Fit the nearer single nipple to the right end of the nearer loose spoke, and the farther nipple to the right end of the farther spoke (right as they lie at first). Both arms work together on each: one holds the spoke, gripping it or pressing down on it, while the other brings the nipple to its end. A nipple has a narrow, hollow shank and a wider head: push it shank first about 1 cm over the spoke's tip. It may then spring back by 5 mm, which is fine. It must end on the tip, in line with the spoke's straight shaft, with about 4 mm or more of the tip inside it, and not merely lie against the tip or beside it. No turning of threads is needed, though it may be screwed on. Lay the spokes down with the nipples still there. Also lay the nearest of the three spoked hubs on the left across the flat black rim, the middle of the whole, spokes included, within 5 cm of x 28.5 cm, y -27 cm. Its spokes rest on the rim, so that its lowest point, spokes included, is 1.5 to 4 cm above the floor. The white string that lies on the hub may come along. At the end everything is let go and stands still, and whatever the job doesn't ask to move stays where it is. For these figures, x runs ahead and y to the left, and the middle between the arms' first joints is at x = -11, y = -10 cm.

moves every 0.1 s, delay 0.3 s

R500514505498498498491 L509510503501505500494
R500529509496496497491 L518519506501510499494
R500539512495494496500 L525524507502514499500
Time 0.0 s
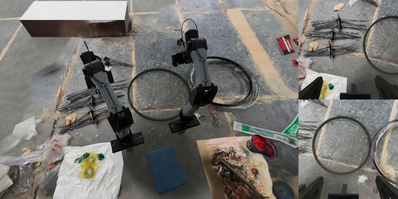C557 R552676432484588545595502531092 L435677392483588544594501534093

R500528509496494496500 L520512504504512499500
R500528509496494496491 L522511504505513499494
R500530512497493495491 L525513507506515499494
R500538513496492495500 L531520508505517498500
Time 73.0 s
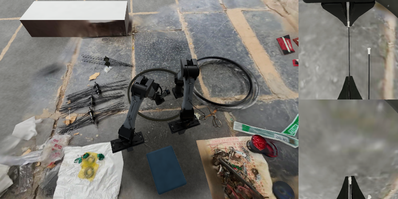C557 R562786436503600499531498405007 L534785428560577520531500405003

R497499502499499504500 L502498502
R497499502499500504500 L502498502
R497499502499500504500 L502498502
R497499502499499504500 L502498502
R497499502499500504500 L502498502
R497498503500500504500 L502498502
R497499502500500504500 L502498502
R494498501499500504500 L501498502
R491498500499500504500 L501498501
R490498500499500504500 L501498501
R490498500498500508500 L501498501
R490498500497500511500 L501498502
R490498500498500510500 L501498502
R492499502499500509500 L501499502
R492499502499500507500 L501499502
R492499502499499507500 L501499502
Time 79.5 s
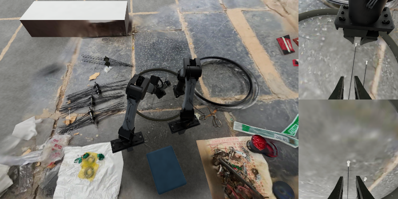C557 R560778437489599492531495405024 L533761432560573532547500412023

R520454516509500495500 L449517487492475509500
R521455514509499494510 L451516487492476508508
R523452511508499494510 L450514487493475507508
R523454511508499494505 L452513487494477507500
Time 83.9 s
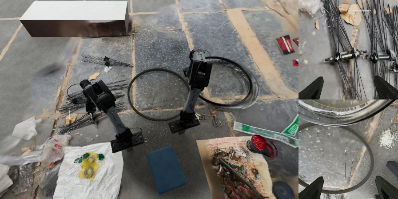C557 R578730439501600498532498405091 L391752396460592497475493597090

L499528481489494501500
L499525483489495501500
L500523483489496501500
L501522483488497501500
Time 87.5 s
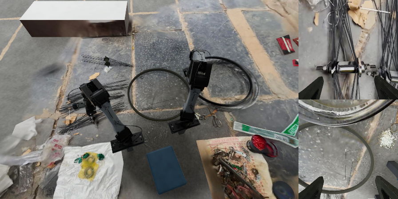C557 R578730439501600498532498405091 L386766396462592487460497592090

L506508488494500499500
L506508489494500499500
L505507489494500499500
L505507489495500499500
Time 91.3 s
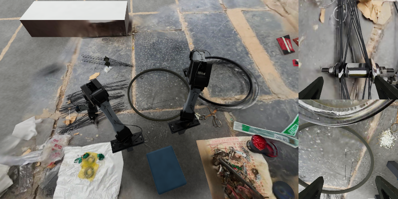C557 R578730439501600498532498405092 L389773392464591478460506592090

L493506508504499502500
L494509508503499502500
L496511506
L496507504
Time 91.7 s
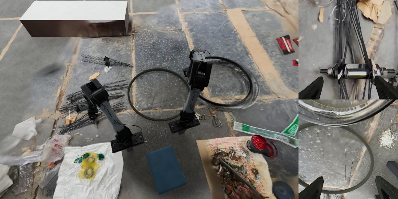C557 R578730439501600498532498405092 L388774392463590479460506592090

L495501504
L495499504
L496499504
L496499504
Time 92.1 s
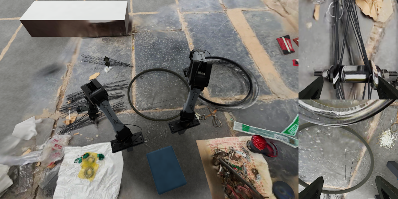C557 R578730439501600498532498405092 L388777393463590479460505592091

L496499505
L496499504
L496498504
L496498504
L496498505
L496498505
L496498504
L496498504
L496498504
L496498505
L496498505
L496498505502500501460
L496498505502500501460
L497498503502500500460
L497498502501500500460
L497498502501500500460
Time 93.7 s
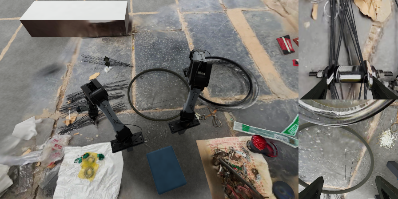C557 R578730439501600498532498405092 L388777394462590480460504592072

L498478500
L499459498
L499440497
L493423503506500505490
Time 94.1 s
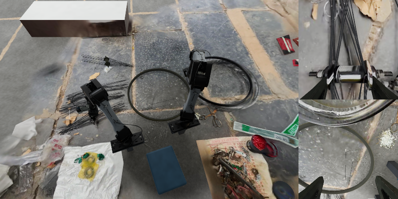C557 R578730439501600498532498405092 L388777393462590480460504592072

L484431510509500509490
L491432516509504511490
L504434518507508509490
L516443524505512508490
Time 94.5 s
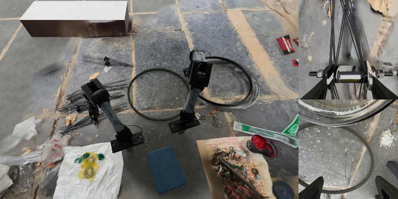C557 R578730439501600498532498405092 L393768389470592475461512591072

L523454532506516508490
L527467533506517507490
L518474521504512506490
L516474521505511507490
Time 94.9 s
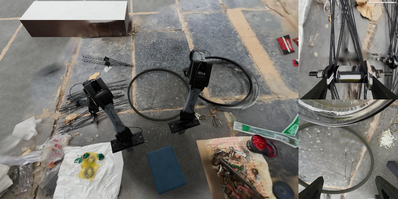C557 R578730439501600498532498405092 L397756394466592480468508594072

L517471525506513508490
L522469529507515508490
L515469526507512508490
L515470526507512507490
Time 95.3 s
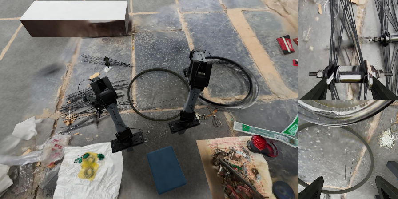C557 R578730439501600498532498405092 L408756400464592485482509598072

L518471527507512507490
L523471529507514507490
L518471526507512507490
L518471526508512507490
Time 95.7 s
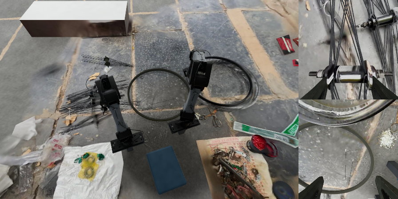C557 R578730439501600498532498405092 L418756406462592491496509600072

L519471528508512507490
L524471530508514507490
L518471527508511506490
L518471528508511506490
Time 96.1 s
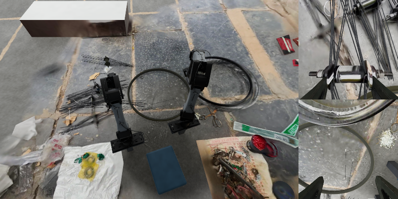C557 R578730439501600498532498405092 L428756412461592496510509599072

L520471531509512506490
L525471536509513505490
L519471534509511505490
L520472536510511505490
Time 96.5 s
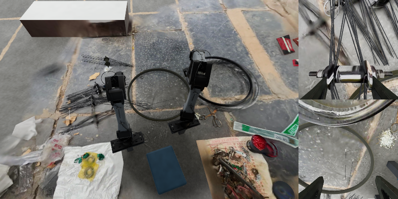C557 R578730439501600498532498405092 L438756416461592501524509597072

L523476535508511504490
L528478537507513504490
L522478534507510504490
L523478532507510503490
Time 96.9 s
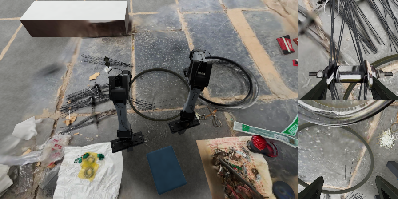C557 R578730439501600498532498405092 L447754421461592508536507593072

L526478533507511503490
L531479535507512503490
L525478532508510503490
L527478531508510502490
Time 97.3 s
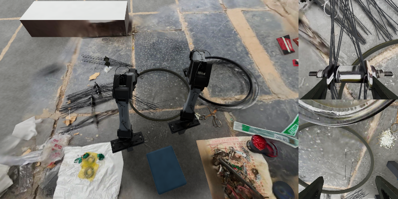C557 R578730439501600498532498405092 L457754427462592513547507588072

L529478532507511502490
L533478536507512502490
L527478531507510502490
L529477531508510501490
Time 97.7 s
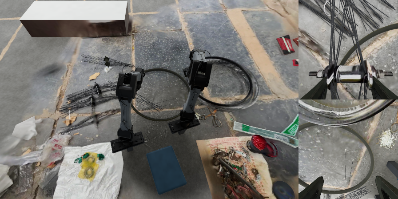C557 R578730439501600498532498405092 L468755432463591517557508582072

L532477532507511501490
L537478535507512501490
L530477531508510500490
L532477530508510500490
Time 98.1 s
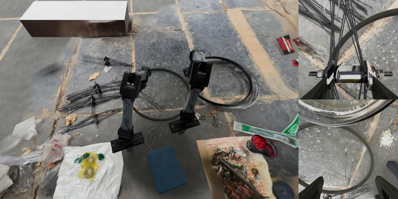C557 R578730439501600498532498405092 L478756437465592520565508575072

L534477531507511500490
L538477535508511500490
L531476530508510499490
L533475529508510499490
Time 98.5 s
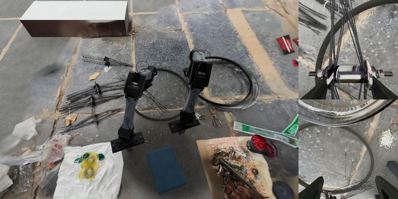C557 R578730439501600498532498405092 L488757441468592523573509567072

L536475531507511499490
L541475535508512499490
L533475530508510499490
L535474528508511498490
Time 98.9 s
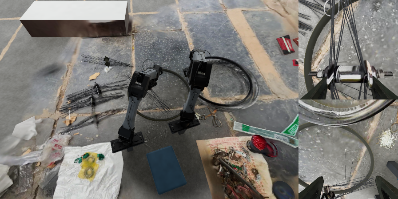C557 R578730439501600498532498405092 L499759446470592526580509559072

L537474530507511498490
L542474534508512498490
L534473529508510498490
L535479523508510498490
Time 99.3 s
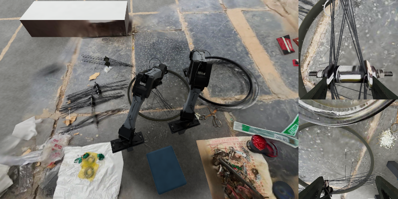C557 R578730439501600498532498405092 L509760451473592528586509551072

L536485520507511497490
L532487520508509497490
L523493511507507498490
L515493507508504497490
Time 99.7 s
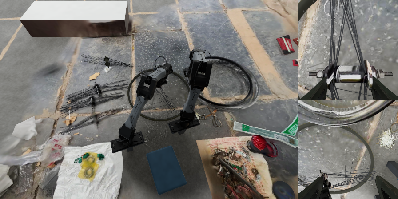C557 R578730439501600498532498405092 L519762455477592530590509542072

L509492505508502497490
L503488501505501499490
L504484500504501498490
L504487500503501498490
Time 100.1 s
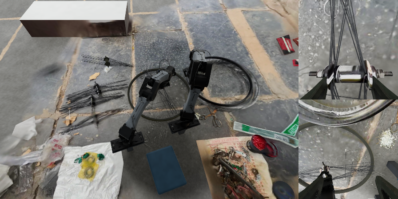C557 R578730439501600498532498405092 L526770456480592534593507536072

L504490499503501498490
L504491499502501498490
L504494498
L504497497
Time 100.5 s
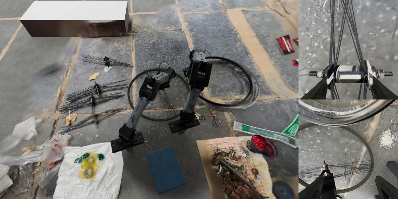C557 R578730439501600498532498405092 L526771455480591536593507536072

L504499497
L504502496
L504502496
L504502496
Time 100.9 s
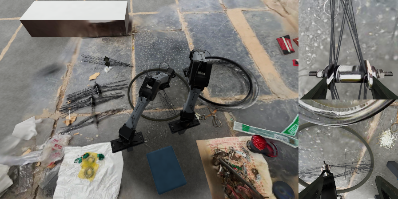C557 R578730439501600498532498405092 L526771455480591537593506536072

L504502496
L504502496
L504502496
L504502496
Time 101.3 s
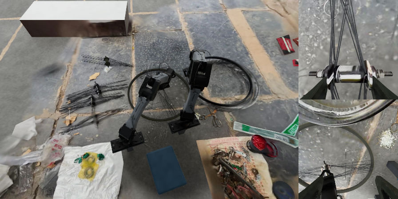C557 R578730439501600498532498405092 L526771455480591537593505536072

L504502496
L505501496
L504502496
L504502496
L505501496
L504502496
L504502496
L504501496
L504501496
L505501496
L505502496
L504502496
L504501496
L504501496500501499521
L504502496500501499521
L505501496500501499517
L505497499
L504496501
L503496501
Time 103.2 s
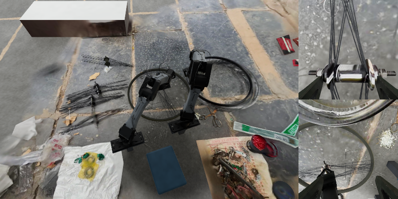C557 R578730439501600498532498405092 L526773454480591537593506536092

L504486504503500498500
L506475507505500496500
L506459507505500496500
L506443506505500497500
L504426502505500496500
L508430510509500494500
L507424508510500493500
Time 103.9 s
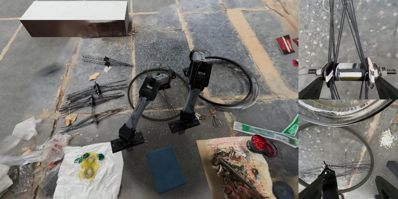C557 R578730439501600498532498405092 L525772452479591535593508535092

L500426496508500494500
L494426483506500496500
L496442486506500496500
L500459495505500496500
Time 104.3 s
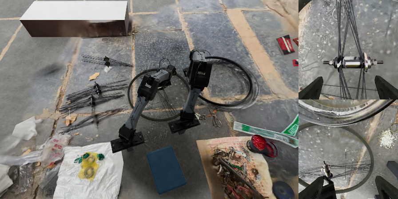C557 R578730439501600498532498405092 L525759451480591536593507535092

L502477499504500497500
L501486499502500498500
L501485499502500498500
L502484500503500498500
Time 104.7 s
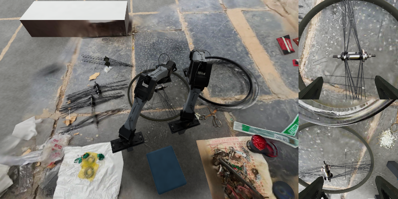C557 R578730439501600498532498405092 L524746448482590539594504535092

L502484500503500498500
L502484500503500498500
L501484500503500498500
L501484500503500498500
L502483501503500498500
L502482502503499497500
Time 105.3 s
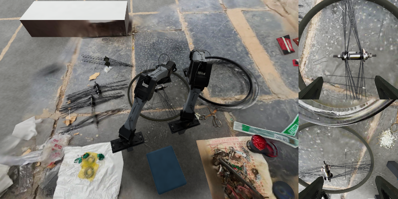C557 R578730439501600498532498405092 L523746448481590539594504535092

L502482502504499497500
L503482502504500497500
L502482502503500498500
L503481503504500498500
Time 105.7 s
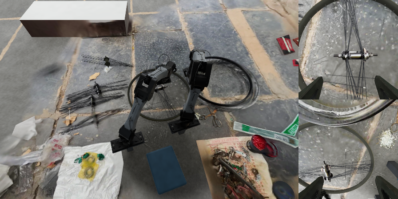C557 R578730439501600498532498405092 L523747447481591538594505535092

L503481503504500497500
L503481503504500497500
L503481503504500497500
L503481503504500497500
L503481503504500497500
L502483503503500498500
L502490502
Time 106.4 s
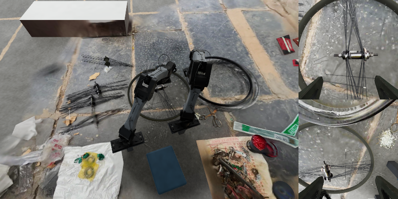C557 R578730439501600498532498405092 L523746447481591538593505535092

L501497501
hold
hold
hold
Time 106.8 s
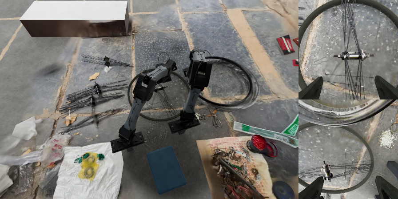C557 R578730439501600498532498405092 L523742448483590541594502535092

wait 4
L501499501
L501499502
L501499502
L501499502
L501499502
L501499502
L501499502
L501499502
L501499502
hold
hold
hold
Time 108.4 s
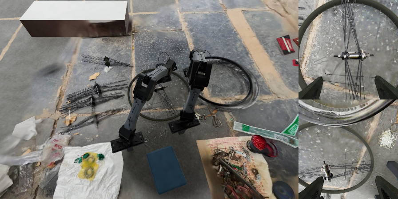C557 R578730439501600498532498405092 L524742448483590541594502535092

L500502500
hold
L500502500
L500503499
L500502500
L500502500
L500503500
L500503499
L500503499
L500503499
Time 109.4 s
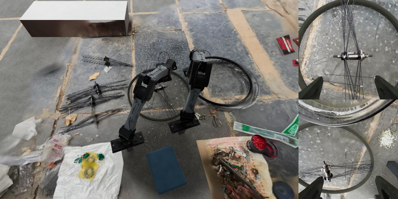C557 R578730439501600498532498405092 L524741448483590541594501535092

L500503499
L500503499
L500503499
L500503499
L500503499
L500503499
L499503499
L499503499
L499503499
L499503499
L499503499
L499503499
L499503499
L499503499
L499503499
L499503499
L499503499
L499503499
L499503499
L499503499
L500502500
L500502500
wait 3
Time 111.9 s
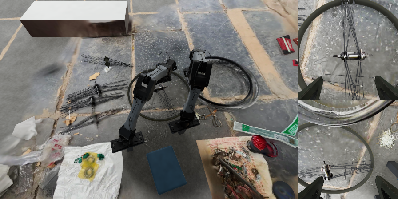C557 R578730439501600498532498405092 L524741448483590541594502535092

hold
hold
hold
hold
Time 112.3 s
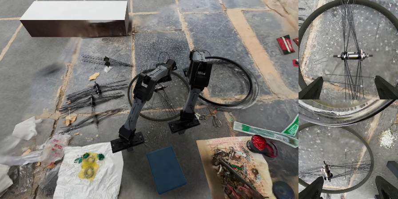C557 R578730439501600498532498405092 L524741448483590541594502535092

done
